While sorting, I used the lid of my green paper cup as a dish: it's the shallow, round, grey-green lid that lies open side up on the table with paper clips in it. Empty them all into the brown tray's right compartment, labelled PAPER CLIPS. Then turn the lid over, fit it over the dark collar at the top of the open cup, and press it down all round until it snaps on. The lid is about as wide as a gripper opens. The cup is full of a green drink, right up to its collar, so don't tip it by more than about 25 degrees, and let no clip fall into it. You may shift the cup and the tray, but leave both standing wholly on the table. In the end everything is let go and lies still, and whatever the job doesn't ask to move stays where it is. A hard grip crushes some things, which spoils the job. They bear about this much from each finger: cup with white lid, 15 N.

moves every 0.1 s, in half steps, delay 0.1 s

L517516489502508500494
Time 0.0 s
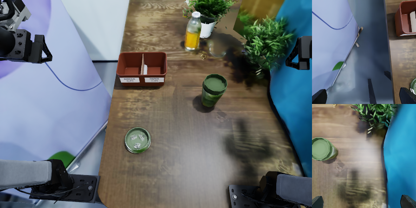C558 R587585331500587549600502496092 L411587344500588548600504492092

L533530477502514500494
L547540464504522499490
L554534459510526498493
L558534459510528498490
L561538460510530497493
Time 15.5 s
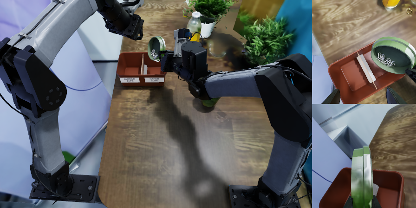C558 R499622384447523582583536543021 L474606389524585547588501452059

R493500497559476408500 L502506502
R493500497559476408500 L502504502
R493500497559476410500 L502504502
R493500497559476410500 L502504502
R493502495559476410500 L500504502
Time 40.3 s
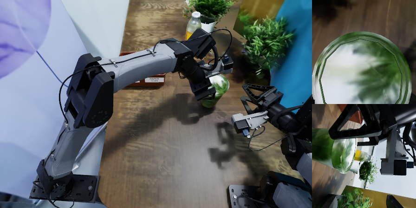C558 R562619336449519584478403509059 L541639354557581510514503401091

L518450513508498487500
L518444513510498486500
L514430512508498487500
L510418511508498487500
L501408508508500489500
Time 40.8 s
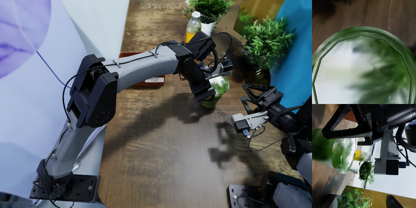C558 R562619336449519584478403509059 L542639354557581511515503401091

L490406503507500491500
L480390503508500489500
L470376503508500487500
L466374503510500486500
L466384503510500486500
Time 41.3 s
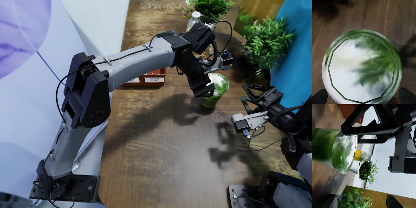C558 R562619336449519584478403509059 L538631353556582511516502401091

L480412501508502489500
L490440498505504491500
L496458499503504493500
L498458500505504491500
L500456502505504491500
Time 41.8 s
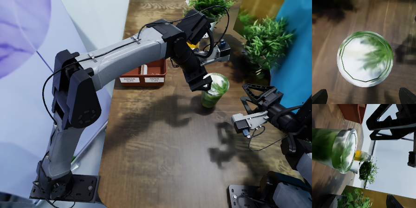C558 R562619336449519584478403509059 L535624353557581512517503401091

L500458502505504491500
L500458502505504491500
L500468498503502493500
L500476498503502495500
L502488498
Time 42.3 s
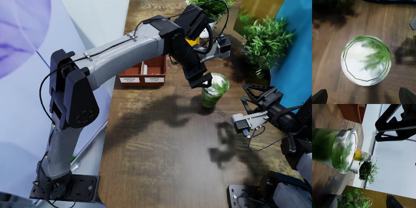C558 R562619336449519584478403509059 L535619354560579513515505401091

hold
hold
L500504500
L500504500
L500504500
